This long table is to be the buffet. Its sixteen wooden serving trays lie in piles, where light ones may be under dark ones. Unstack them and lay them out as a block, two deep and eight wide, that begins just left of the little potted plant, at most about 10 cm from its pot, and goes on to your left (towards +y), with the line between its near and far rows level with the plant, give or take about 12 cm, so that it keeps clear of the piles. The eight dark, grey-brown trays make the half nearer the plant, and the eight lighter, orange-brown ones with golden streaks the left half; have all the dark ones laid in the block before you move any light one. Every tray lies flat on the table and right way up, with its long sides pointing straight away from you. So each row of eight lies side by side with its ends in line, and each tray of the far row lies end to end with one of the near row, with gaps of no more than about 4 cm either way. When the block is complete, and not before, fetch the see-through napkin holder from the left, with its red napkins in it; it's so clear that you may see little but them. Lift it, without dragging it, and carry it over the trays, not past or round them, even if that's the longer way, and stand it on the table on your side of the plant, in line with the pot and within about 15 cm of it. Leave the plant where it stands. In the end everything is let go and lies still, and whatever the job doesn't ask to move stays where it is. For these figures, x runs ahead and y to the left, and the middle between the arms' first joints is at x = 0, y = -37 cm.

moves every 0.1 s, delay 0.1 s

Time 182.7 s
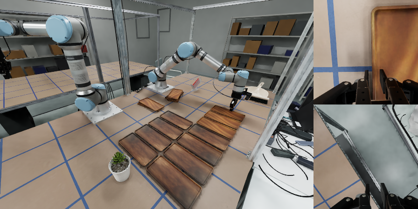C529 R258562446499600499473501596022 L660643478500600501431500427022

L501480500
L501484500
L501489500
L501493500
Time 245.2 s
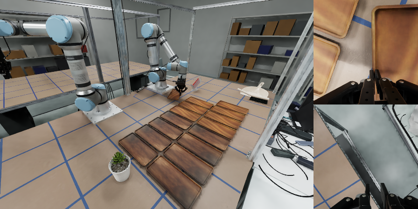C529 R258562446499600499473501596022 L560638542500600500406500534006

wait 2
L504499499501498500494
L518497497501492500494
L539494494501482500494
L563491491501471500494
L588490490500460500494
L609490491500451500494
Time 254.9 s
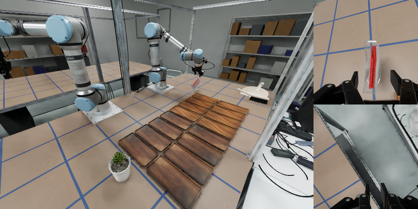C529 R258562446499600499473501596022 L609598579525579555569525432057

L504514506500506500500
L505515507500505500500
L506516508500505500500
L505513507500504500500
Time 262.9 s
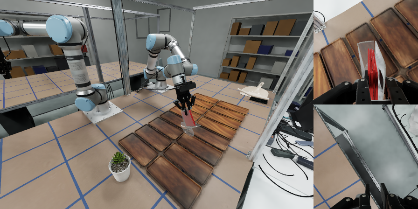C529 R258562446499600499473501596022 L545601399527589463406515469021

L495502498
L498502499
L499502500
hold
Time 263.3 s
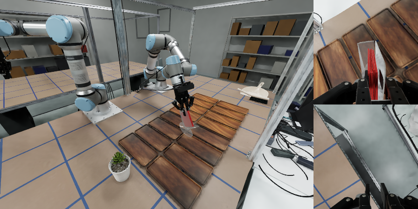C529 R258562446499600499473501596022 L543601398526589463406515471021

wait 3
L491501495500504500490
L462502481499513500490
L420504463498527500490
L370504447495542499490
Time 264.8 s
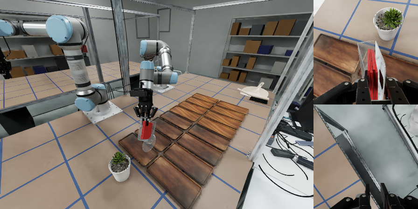C529 R258562446499600499473501596022 L480604377496585447409518536021

L370500495490537498490
L397499498492530498490
L415499501493524499490
L446499501496515499490
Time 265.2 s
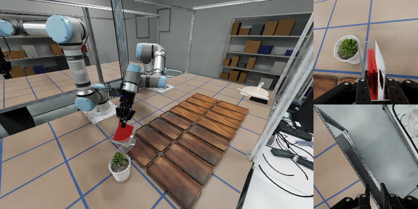C529 R258562446499600499473501596022 L452604375481581444423523560021

L467499501497509500490
L482499500499505500490
L491499500
L496499500
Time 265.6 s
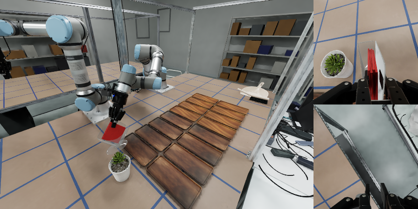C529 R258562446499600499473501596022 L442604375476579444430525566021

L498499500
hold
hold
L498501495
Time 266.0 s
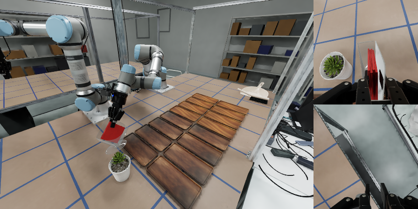C529 R258562446499600499473501596022 L441604375475580445430525567021

L495503490
L496503490
L494504486
L493505484
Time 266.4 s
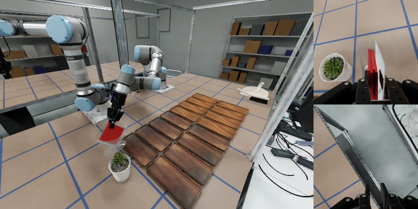C529 R258562446499600499473501596022 L440604373475580445430525567021

L495504487
L494505486
L493506484
L495505487
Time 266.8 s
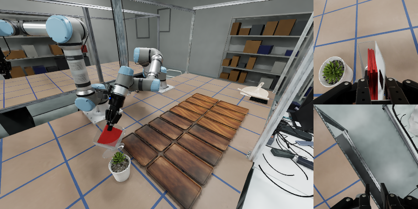C529 R258562446499600499473501596022 L438605370475580445430525567021

L494506486
L493507485
L495505488
L494507486
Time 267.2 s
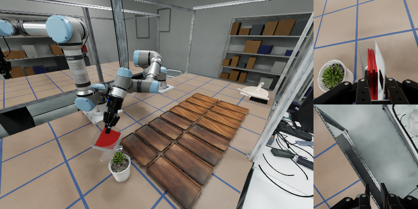C529 R258562446499600499473501596022 L437607366475580445430525567021

L494508485
L495507488
L495510488
L496513489
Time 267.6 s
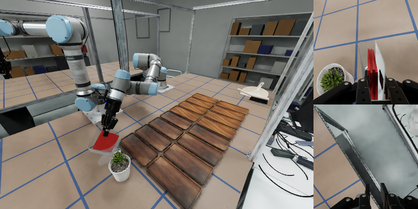C529 R258562446499600499473501596022 L435608363475580445430525567021

L497516492
L498517494
L499516497
L500514498
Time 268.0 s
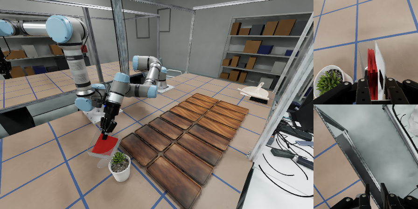C529 R258562446499600499473501596022 L434612361475580445430525567021

L500511499
L501509499
L501507500
L501506500
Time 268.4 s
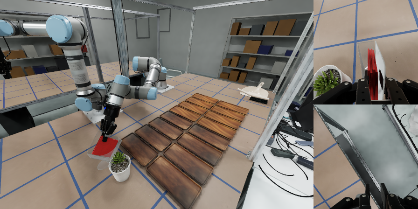C529 R258562446499600499473501596022 L434614360475579445430525567021

L501505500500499500527
L501504500500499500527
L501503500500499500527
L501502500500500500527
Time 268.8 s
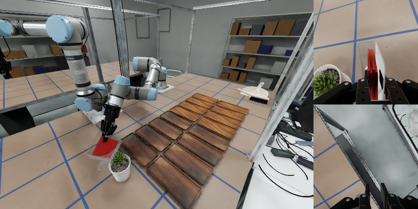C529 R258562446499600499473501596022 L434615360475579445430525567023

L501502500500500500523
L501502500500500500508
L501499502
L502496503
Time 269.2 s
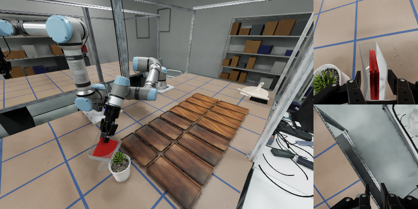C529 R258562446499600499473501596022 L434616360475579444430525567048

L503490506
L505483508
L506478510
L506477512
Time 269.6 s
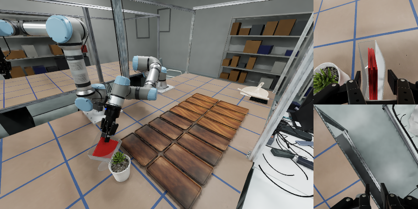C529 R258562446499600499473501596022 L435615362475580445430525567048

L506476513
L506476513
L505479511
L506479511
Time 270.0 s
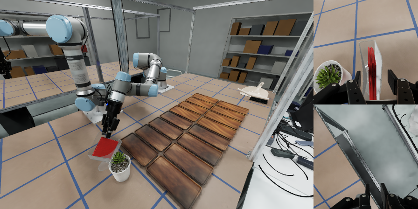C529 R258562446499600499473501596022 L436611365475580445430525567048

L506478511
L506477512
L506476513
L507476513
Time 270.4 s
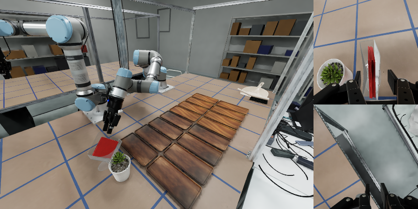C529 R258562446499600499473501596022 L437606368475580445430525567048

L507476513
L506479511
L504484508
L503488504
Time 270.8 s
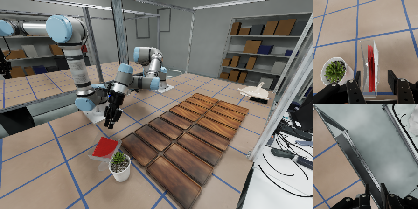C529 R258562446499600499473501596022 L439602371475580445430525567048

L501492502
L501494501
L501495500
L500495500
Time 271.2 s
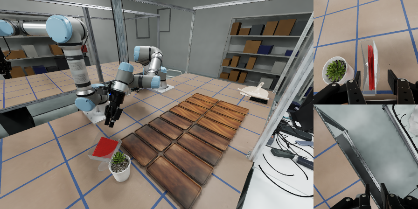C529 R258562446499600499473501596022 L439601372475580445430525567048

L500495500
L500496500
L500498500
hold
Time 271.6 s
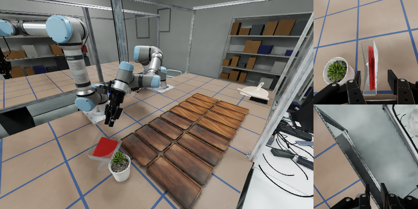C529 R258562446499600499473501596022 L439600372475579444430525567048

hold
hold
hold
hold
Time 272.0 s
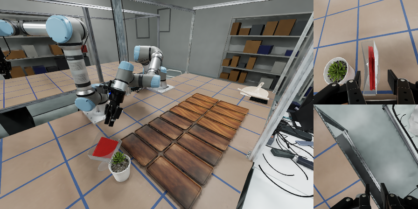C529 R258562446499600499473501596022 L439599372475579444430525567048

hold
hold
hold
hold
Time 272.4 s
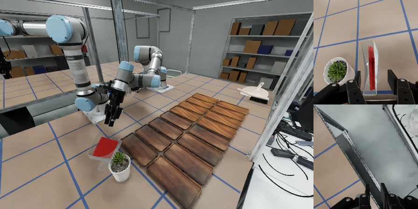C529 R258562446499600499473501596022 L439599372475579444430525567048

hold
hold
hold
hold
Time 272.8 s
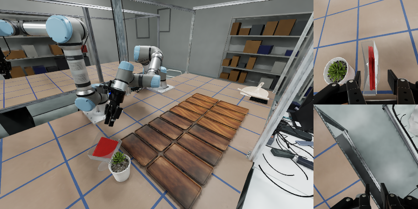C529 R258562446499600499473501596022 L439599372475579444430525567048

done
